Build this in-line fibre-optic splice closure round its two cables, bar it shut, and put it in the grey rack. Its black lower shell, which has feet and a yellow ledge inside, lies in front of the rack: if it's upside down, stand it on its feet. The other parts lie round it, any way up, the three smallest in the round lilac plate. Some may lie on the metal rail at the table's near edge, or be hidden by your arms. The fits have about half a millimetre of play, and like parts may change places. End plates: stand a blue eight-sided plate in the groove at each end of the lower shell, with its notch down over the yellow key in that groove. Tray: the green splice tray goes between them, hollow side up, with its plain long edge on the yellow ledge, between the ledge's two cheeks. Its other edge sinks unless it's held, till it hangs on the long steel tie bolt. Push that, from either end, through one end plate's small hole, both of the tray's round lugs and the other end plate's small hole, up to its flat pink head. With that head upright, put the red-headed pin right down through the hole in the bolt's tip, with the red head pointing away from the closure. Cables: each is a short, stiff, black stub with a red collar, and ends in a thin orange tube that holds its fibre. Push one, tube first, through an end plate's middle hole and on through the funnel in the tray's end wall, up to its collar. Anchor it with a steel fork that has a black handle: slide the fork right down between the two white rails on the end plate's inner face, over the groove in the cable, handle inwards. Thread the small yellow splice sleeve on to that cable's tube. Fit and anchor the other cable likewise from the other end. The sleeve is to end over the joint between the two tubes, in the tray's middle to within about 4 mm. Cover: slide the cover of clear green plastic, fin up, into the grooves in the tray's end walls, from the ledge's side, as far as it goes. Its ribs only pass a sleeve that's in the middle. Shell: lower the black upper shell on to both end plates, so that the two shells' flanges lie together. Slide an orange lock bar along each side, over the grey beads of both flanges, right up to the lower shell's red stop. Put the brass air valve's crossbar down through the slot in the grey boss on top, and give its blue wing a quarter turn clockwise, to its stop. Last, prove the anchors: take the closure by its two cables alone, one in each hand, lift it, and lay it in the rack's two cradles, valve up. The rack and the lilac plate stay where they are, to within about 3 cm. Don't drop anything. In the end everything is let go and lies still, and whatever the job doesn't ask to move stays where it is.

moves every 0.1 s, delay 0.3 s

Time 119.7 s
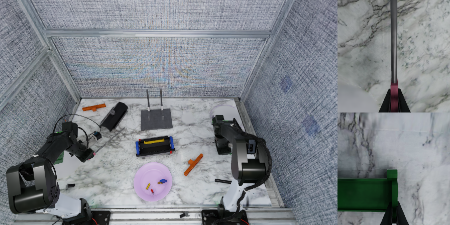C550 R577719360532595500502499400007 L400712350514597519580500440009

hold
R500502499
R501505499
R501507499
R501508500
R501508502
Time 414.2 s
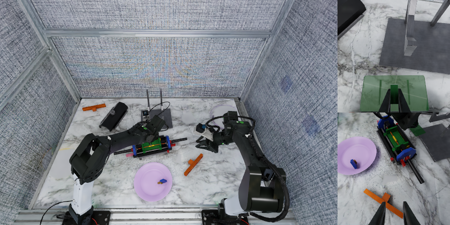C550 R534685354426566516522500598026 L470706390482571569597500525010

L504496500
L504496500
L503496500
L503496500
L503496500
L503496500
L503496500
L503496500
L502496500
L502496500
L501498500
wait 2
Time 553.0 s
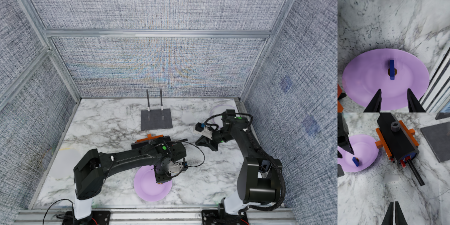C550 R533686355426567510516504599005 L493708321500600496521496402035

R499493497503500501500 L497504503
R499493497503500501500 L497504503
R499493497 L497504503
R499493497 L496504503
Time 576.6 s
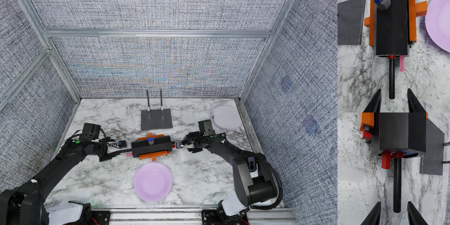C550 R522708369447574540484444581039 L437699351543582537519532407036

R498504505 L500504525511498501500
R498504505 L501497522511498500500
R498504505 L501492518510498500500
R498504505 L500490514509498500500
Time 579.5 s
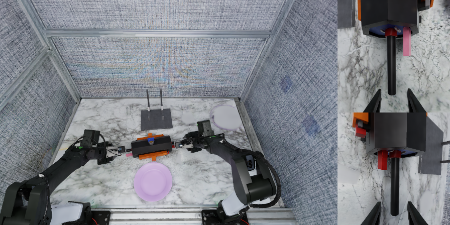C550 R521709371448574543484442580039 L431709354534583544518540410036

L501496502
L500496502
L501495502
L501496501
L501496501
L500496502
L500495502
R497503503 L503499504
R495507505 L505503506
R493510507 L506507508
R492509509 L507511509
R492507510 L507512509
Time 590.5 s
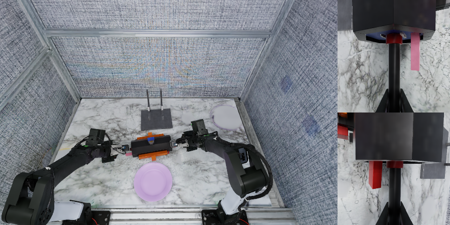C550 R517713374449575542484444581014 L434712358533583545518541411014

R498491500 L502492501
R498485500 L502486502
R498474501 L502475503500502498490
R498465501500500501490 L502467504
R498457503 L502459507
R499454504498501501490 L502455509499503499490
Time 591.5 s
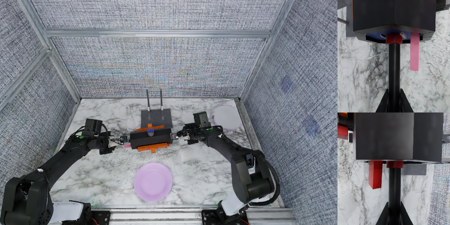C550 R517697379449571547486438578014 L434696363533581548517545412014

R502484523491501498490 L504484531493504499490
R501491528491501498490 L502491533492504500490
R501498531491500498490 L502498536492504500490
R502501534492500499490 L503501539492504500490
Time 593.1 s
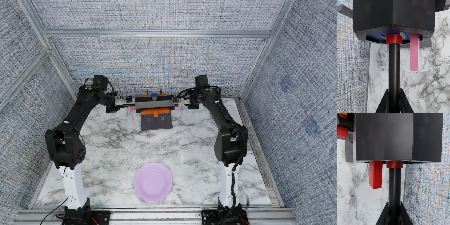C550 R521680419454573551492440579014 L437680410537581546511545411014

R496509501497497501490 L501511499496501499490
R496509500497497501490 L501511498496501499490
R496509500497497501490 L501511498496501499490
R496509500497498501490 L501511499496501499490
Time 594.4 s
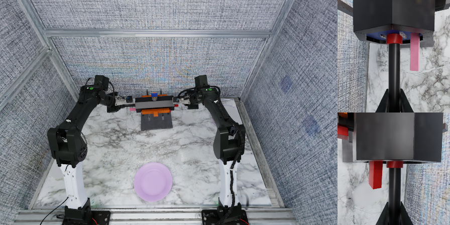C550 R520683421453573549492441580014 L436682412537581545511544411014

R498502497 L502505498
R498500497 L502503498
R498500497 L502503498
R498500497 L502503498
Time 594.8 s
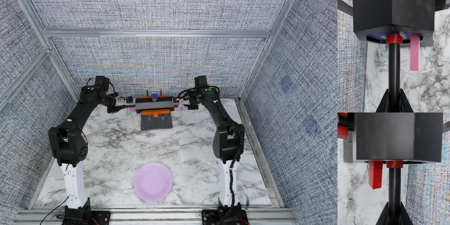C550 R520684421453574548491442581014 L436684412537582544511543410014

R498500497 L502504498
R498500497 L502503498
R499500498 L502503498
L502503498
L502503498
R498502499 L501504499
R498502499 L501504499
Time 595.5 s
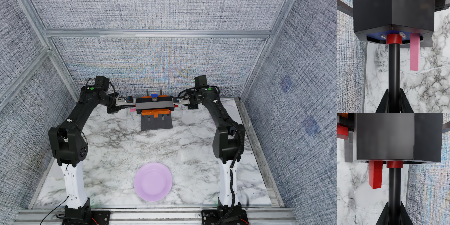C550 R520684421453574548491442581014 L436684412538582543511543410014

R499502499 L501503499
L501504499
L501504499
R499505499 L501507499
R499508499 L500510499
R499512500 L500513499
R499515500499500500490 L500517500
R500518500 L499519500
R500518500 L499519500
R500518501 L498519500
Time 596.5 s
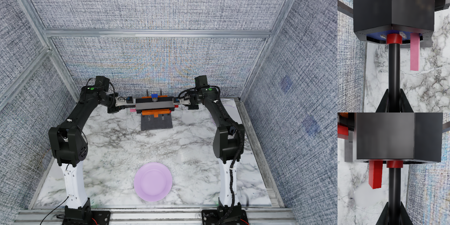C550 R521685421453574547491443581014 L437685412538582543510542410014

R500517501500500499490 L498519501
R499516501 L499518501
R499516502 L498517501
R499516502 L498517501
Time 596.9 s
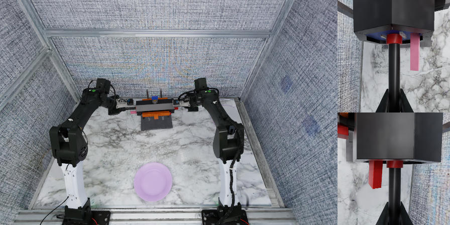C550 R521689420453575546491444582014 L437689411538582542510541409014

R499517501 L498517500
R499513501 L498513500
R500513499 L497513498
R500512499 L497512498498498502490
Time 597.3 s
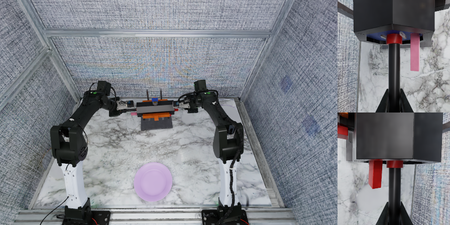C550 R521691421453575546491443582014 L437692412540582542510542410014

R500512498 L497512498498498502490
R500512498 L497511498499498502490
R501512498 L497511498499498502490
R501512498 L497512498498498502490
R501512498 L497511498498498503490
R500512498 L497511498498498503490
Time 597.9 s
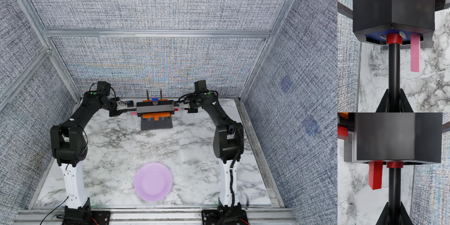C550 R520692421451574547491443581014 L437692412541581542510542410014

R500512498 L497511498499498503490
R500512498498501497490 L496511498499498503490
R501511498498501497490 L496511498498498503490
R501511498498501497490 L496511498498498503490
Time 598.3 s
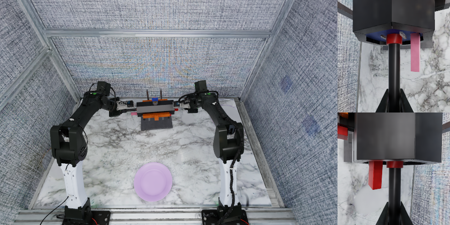C550 R520692421451573547491442581014 L437692412541581542510542410014

R501511498498501497490 L497511498499498503490
R501511498498501497490 L497511498499498503490
R500511498498501497490 L497511498498498503490
R501511498498501497490 L496511498498498503490
R501511498498501497490 L496511498499498503490
R501511498499501497490 L496511498499498503490
R501511498498501497490 L497511498498498503490
R501505499499501499540 L498506499499499501540
R501500500500500500540 L500501500500500500540
R502501499499501499535 L499502498499500501531
R505505496497501498508 L495510492495499503500
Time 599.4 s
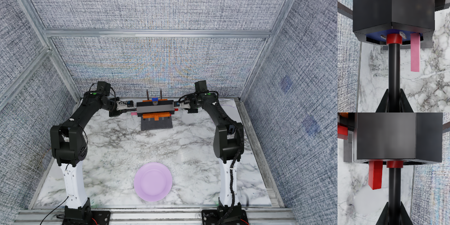C550 R520692421450573547491442581019 L437692412542580543511542410019

R506507496497502497500 L492517488492498505500
R507507496496503497500 L491520487491498506500
R512501492496503496500 L487515484491498506500
R516496487496503496500 L484510480491498506500
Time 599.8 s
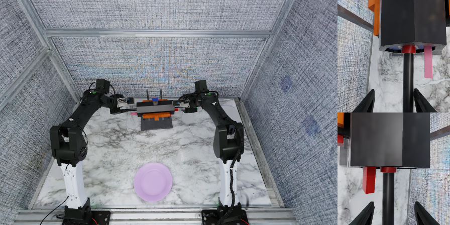C550 R519690422447570548491440579059 L440687416546575547511548413054

R526484475494506498500 L478499472491496506500
R534473464492510499500 L472488465491495505500
R542469450484521506500 L467480451487485499500
R545471444478531513500 L465482439482476492500
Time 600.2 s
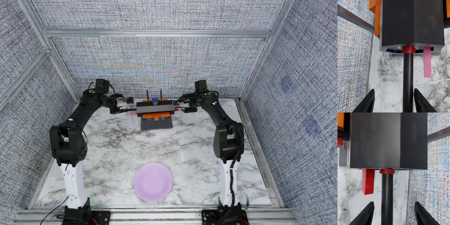C550 R519689422446569548491439579059 L439686415547575547512547413054

R542484440472538518500 L466496432476469486500
R537495441468542521500 L469506435473465482500
R533503443467543523500 L473516440472464480500
R533505444467544524500 L476520444472464479500
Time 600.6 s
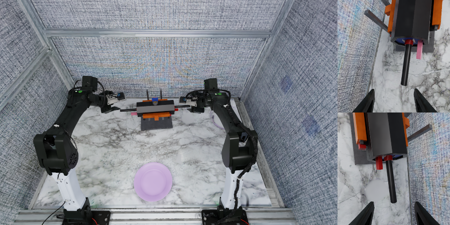C550 R526677412447568551505442582059 L432674408546572553523548415054

R534504444470542522500 L477520447475467481500
R533502445473540520500 L477516450478469483500
R531502449478533515500 L478516454481475488500
R529504452481527511500 L480517458483480493500
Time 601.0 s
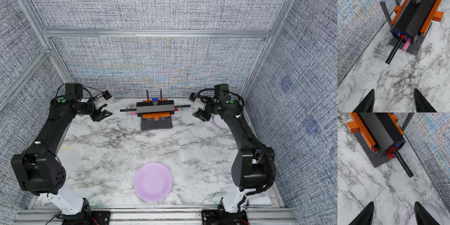C550 R534671396450568554546468583059 L425667392545569556558525422054

R525509461484520506500 L484522465485486497500
R522513467486514502500 L486528468484490500500
R517516474487510500500 L488532472484493501500
R516518477488508498500 L489533474484494502500
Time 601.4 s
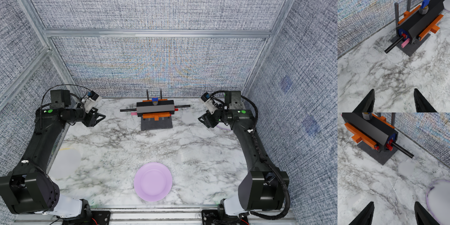C550 R542664381454567559574493566059 L419660380543565563579507439054

R513518482489507498500 L491534477485495503500
R512518484490506497500 L493534480485496504500
R511518487491506497500 L494534482486497504500
R511518487491505497500 L493535483486497504500
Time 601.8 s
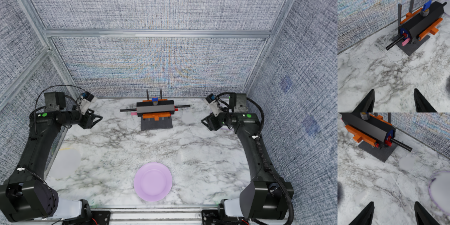C550 R545663377456567559578497562059 L417659377542564564582504443054

R511518488492505497500 L493535483486497504500
R511517488492505497500 L493535483486497504500
R511516488492505497500 L493534483486497504500
R511515489492505497500 L493534483486497504500
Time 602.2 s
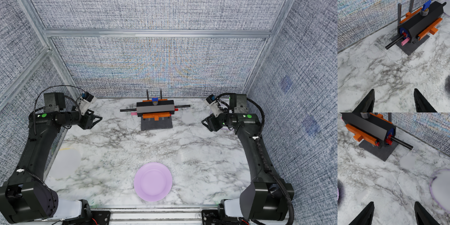C550 R545663376456568559579498561059 L417659376542564564582504443054

R511515489492505497500 L493530485487497504500
R511515489493505497500 L493525488489497505500
R511515489492505497500 L493524488490497505500
R511515489492505497500 L493524489490497505500
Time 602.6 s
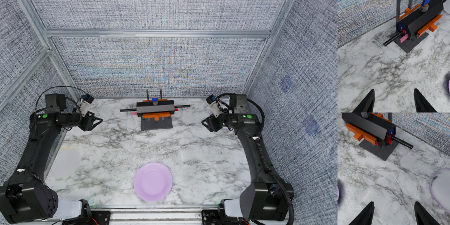C550 R545664375456568558579499561059 L417661375542566562582501443054

R511515490493505497500 L493524489490497505500
R511515490493505497500 L492524489490497505500
R511515490493505497500 L493524489490497505500
R511515490492505497500 L493524489490497505500
R511515490492505497500 L493524489490497505500
R510514491493505497500 L493524489490497505500
R509513492494504497500 L492524489490497505500
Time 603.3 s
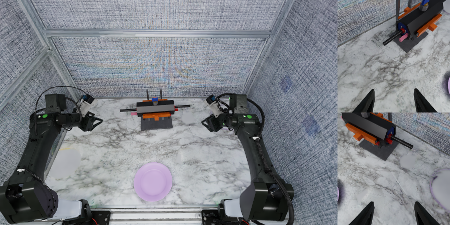C550 R545664375456568558579499561059 L417662374542566562582501443054

R509512492494504497500 L493521491492498504500
R509511493495504497500 L495515494494498504500
R509511493495504497500 L496511496496499503500
R508511493495504497500 L496509496497499503500
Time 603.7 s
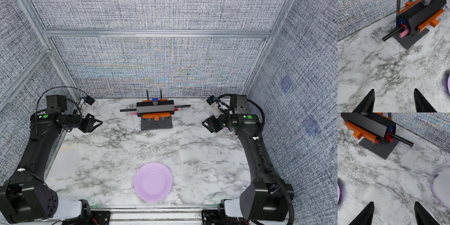C550 R546665375456569557579500561059 L416664373541569559583499444054

R508511493495504497500 L497509497497499502500
R508511493495504497500 L497509497497499502500
R508510493495504497500 L497508497497499503500
R508510494495504496500 L497508497497499503500
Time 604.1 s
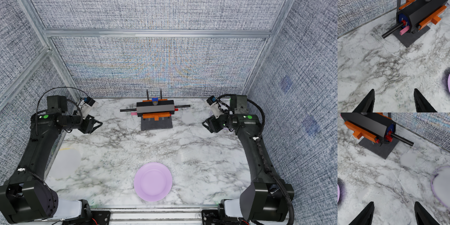C550 R546665374456569557579500561059 L416665372540571559583499445054

R508509494495504497500 L497508497497499502500
R507508495496503497500 L497507497497499502500
R507508495496503497500 L497507497497500502500
R507508496496503497500 L497508497497500502500
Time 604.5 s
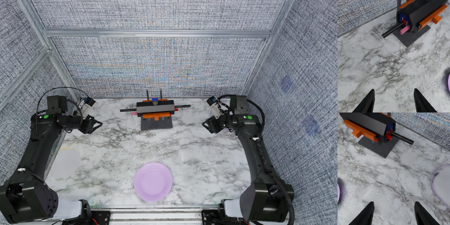C550 R546665374457570557580500560059 L416665372539571558583499445054

R506508496496503497500 L497507497497500502500
R506507496496503497500 L497507498498500502500
R506507496497503498500 L497507498498499502500
R506507496497503498500 L497507498498499502500
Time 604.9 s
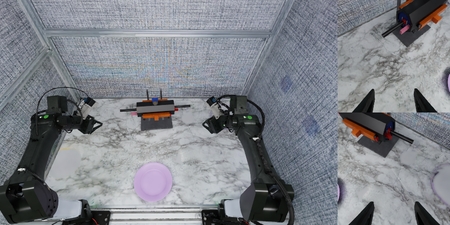C550 R546666374457570557580500560059 L416666372539571558583499445054

R506507496497502498500 L497507498498499502500
R506506497497502498500 L497506498498499502500
R506506497497502498500 L497506498498499502500
R505506497497502498500 L497505498
R505506497497502498500 L498505498
R505506497497502498500 L498505498
R505506497497502498500 L498504499
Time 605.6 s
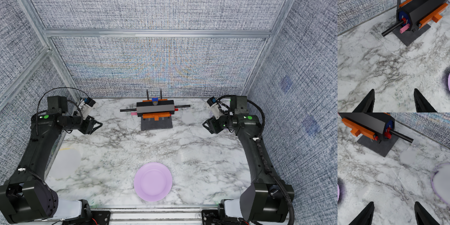C550 R547666374458571557580500559059 L416666372539572558583499445054

R505506497497502498500 L498503499
R505506497497502498500 L499502499
R504505497498502498500 L499502499
R503503498 L499502499
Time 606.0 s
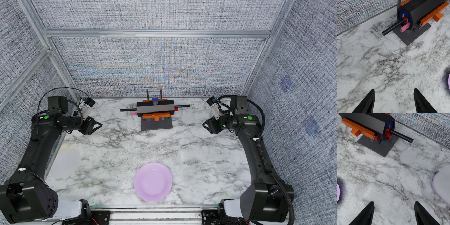C550 R547666373458571557581501559059 L416667372539572558584499445054

R502503499 L499502499
R501502499 L499502499
R501502499 L499502499
R501502499 L499502499
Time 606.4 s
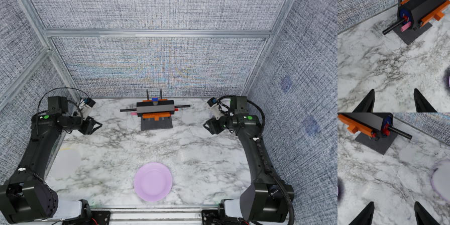C550 R548667373460572556581500558059 L415667372538572558584499446054

done
